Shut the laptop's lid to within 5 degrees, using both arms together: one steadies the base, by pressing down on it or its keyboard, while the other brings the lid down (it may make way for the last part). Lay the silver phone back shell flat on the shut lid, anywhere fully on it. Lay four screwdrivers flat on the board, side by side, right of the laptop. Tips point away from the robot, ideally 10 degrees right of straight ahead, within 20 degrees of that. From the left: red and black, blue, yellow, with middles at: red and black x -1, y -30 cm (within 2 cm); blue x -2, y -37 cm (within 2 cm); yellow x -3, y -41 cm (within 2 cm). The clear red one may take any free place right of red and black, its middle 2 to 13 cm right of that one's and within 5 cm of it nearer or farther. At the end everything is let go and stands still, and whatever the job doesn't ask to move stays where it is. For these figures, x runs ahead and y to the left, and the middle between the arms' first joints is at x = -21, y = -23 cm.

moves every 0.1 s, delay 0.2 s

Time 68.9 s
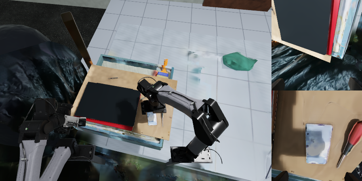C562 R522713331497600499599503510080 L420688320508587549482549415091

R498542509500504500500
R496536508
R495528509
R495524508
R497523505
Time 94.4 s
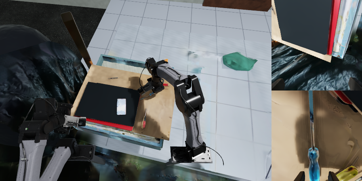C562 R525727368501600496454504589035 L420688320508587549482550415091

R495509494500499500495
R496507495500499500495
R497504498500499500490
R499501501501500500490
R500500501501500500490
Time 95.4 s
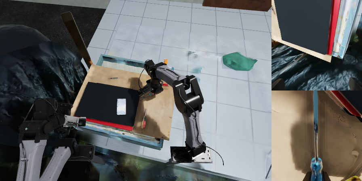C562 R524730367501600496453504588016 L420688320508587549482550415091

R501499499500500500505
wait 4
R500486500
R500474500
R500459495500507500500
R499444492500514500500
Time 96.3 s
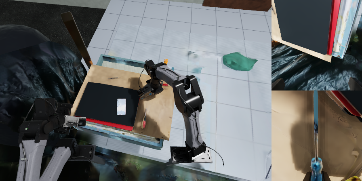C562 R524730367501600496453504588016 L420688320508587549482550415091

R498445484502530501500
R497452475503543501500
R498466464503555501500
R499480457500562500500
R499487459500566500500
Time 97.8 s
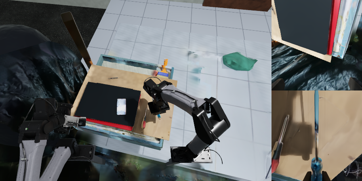C562 R529717330500600494597501526016 L420688320508587549482550415091

R495506480506520502500
R494512489506511503500
R493515499506507503500
R492513508507505504500
R491512512506503504500
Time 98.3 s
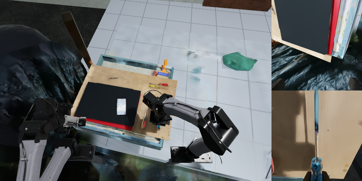C562 R531722316501600495599498488016 L420688320508587549482550415091

R492510511505501503500
R493510510504501502500
R495507509504501501500
R495505508504501501500
R495502508503500501500
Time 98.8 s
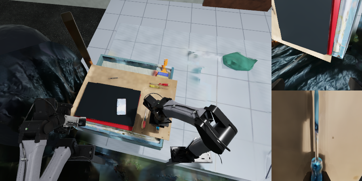C562 R530728316498600498599501484016 L420688320508587549482550415091

R496500507
R497499507
R497499506
R497499506503500500514
R498499506503500500511
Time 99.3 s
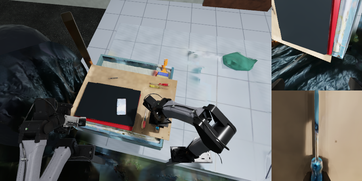C562 R530729317497600498599502484016 L420688320508587549482550415091

R498498505502500499507
R498498504
R499498504
R498497505
R498496505
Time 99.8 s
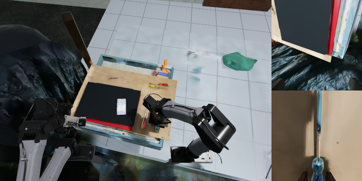C562 R529729317497600499599503484027 L420688320508587549482550415091

R499497505
R500498503
R502499501
hold
hold
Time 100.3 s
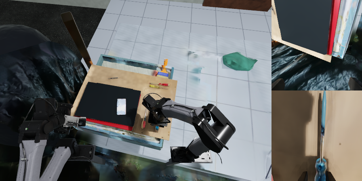C562 R529729318497600500599503484027 L420688320508587549482550415091

hold
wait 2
R500488499
R500476499
R502461507500495501500
R505451513500489501500
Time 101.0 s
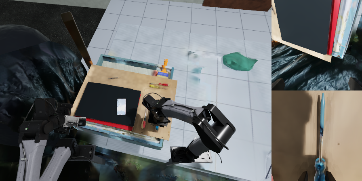C562 R529728318498600500599502483027 L420688320508587549482550415091

R513460531500475501500
R522474544499462499500
R529490554498451498500
R529500557497443496500
R527501560497438497500
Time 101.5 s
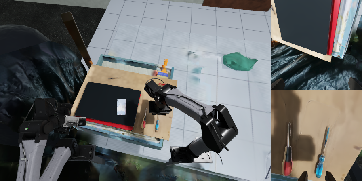C562 R529713332495600503600505502027 L420688320508587549482550415091

R525499563498435499500
R524498564498435500500
R524500563498435499500
R523501556497438499500
R522502550497442499500
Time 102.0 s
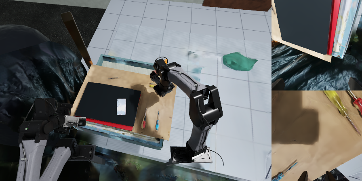C562 R536712361497600500578502563027 L420688320508587549482550415091

R519502538496450499500
R517503529496457500500
R513504516495467500500
R510505509495476500500
R506505501495484500500
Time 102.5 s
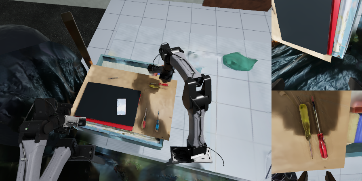C562 R541711382499600500530500596027 L420688320508587549482550415091

R504505497495490501500
R504506496496494501500
R504506497497496501500
R504506498497498501500
R504506498497498502500
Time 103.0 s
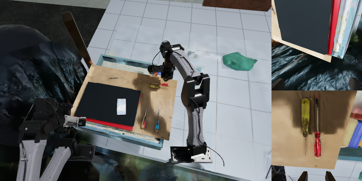C562 R542711383500600498515502599027 L420688320508587549482550415091

R503506498497499501500
R502504499
hold
R498499500
R498499500
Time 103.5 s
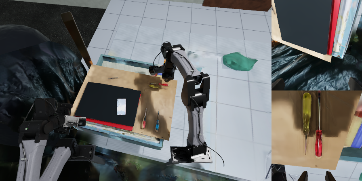C562 R543713382500600496513504599027 L420688320508587549482550415091

R498499500
R498500499
R498500499
R498500500
hold
hold
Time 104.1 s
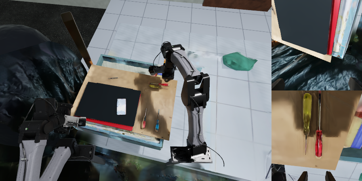C562 R543713382500600496513504599027 L420688320508587549482550415091

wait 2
R501510502
R502519504
R502530504
R503539504500501500500
R503538504
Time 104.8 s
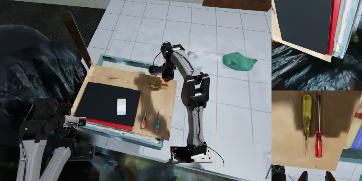C562 R543714383499600495513505599027 L420688320508587549482550415091

R502533506
R501524507503501501500
R500520506503500501500
R500518504
R501518503
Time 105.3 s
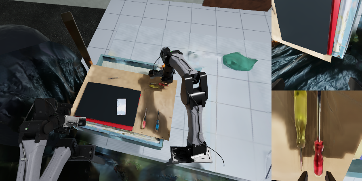C562 R543724383499600494513506599027 L420688320508587549482550415091

R501517502
R501515501
R501512501
R501510500
R501510500
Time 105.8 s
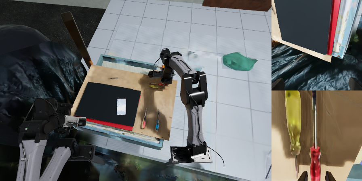C562 R543727384499600495513505599027 L420688320508587549482550415091

R502510499
R502510499500500500495
R502508499500500500495
R501504501501500500490
R500501502501500500490
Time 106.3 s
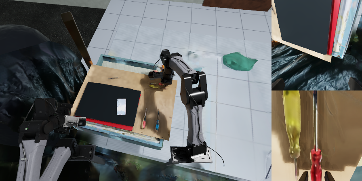C562 R543728383499600495514505599025 L420688320508587549482550415091

R500500501500500500491
R500499501500500500492
R500499501500500500495
R500500501500500500495
R500500501500500500505
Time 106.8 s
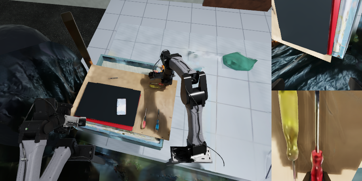C562 R544729383499600496514505599016 L420688320508587549482550415091

hold
R500499501
hold
R500487500
R499474500
R496460492500506500500
R493449482499512500500
R485455459498526500500
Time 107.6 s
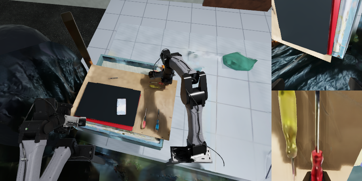C562 R543727384499600496514504599016 L420688320508587549482550415091

R478456445501538500500
R468462432502548500500
R464471432504554500500
R464480438506559500500
R467486440506562500500
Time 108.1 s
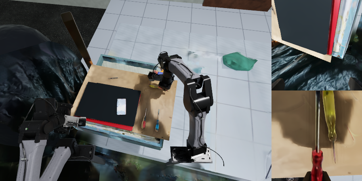C562 R539719367499600491546508589016 L420688320508587549482550415091

R467486442507564500500
R467486442508565500500
R467486441508564500500
R469487441507564501500
R473493448506554501500
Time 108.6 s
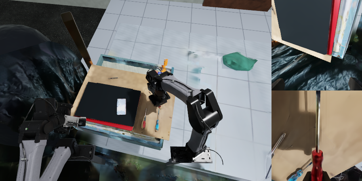C562 R530717343500600493588504548016 L420688320508587549482550415091

R478498454506545502500
R483504464505532502500
R486508470505521502500
R490512483505514503500
R493515492506509503500
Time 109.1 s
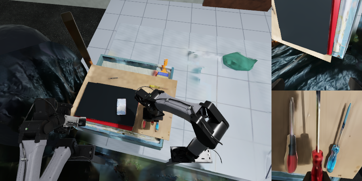C562 R521719319501600496600499494016 L420688320508587549482550415091

R496514499506507503500
R497513501505505503500
R497512501504503502500
R499512500503502501500
R500509499503502500500
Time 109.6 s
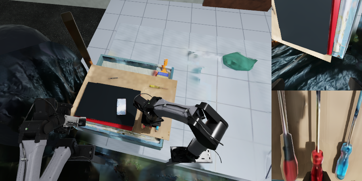C562 R520725316498600498599502485016 L420688320508587549482550415091

R501507499503502500500
R501503499503502500500
R501502498
R502501497
R503501497
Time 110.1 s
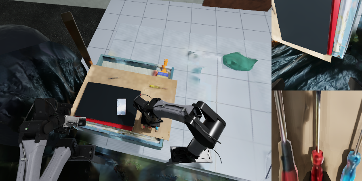C562 R519728317497600499599503485016 L420688320508587549482550415091

R503500496502501499514
R503500496501501498511
R503499497501501499507
R502498500
R502498500
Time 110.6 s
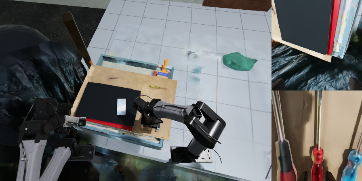C562 R519729316497600499599503484027 L420688320508587549482550415091

R501497501
R501497502
R501497502
R501497502
R500497502
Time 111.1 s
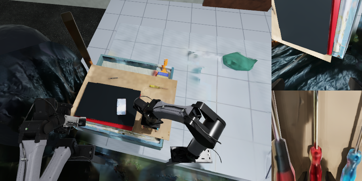C562 R519729315498600499599502483027 L420688320508587549482550415091

hold
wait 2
R500488500
R500476500
R501461508500495500500
R500449517500490500500
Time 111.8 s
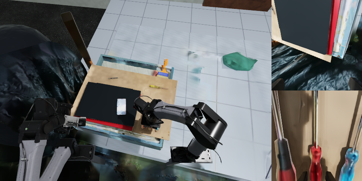C562 R520728316497600500599503483027 L420688320508587549482550415091

R505459536500477499500
R514473550498465498500
R520489560497455496500
R520501564496447494500
R517505565496442495506
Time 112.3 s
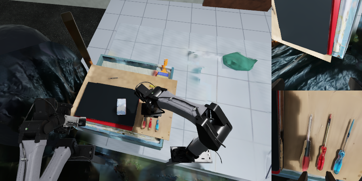C562 R518712329493600504600507501027 L420688320508587549482550415091

R515503566497440496506
R514501568498439498505
R515502568497439498500
R515504562496442497500
R515506556495446497500
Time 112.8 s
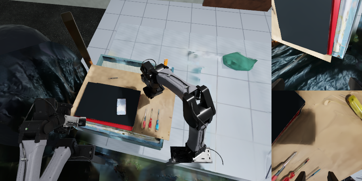C562 R521711358495600502581503559034 L420688320508587549482550415091

R513508542494453497500
R512508532494460497500
R510510519493470498500
R509511510493477498500
R507512503493485499500
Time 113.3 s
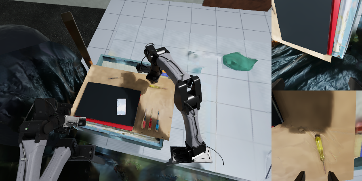C562 R523709380497600502538499592034 L420688320508587549482550415091

R506512499494491499500
R504512499494495500500
R504512500495497500500
R503512501495498500500
R503513501496499500500
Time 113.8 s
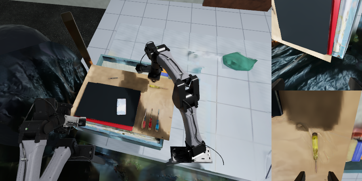C562 R523709381499600500524501597034 L420688320508587549482550415091

R503512500496499500500
R502507499
R500503499
hold
R498499500
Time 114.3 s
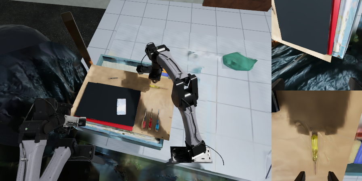C562 R525712382500600496523504597034 L420688320508587549482550415091

R498499500
R498499500
R498499500
R498499500
R498500499
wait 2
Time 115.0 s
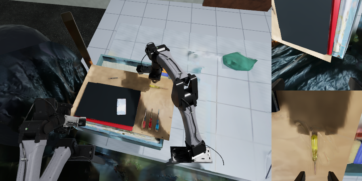C562 R525712382500600496523504597034 L420688320508587549482550415091

hold
hold
R498510499500500500505
R497519498500500500505
R496531498
R495537500
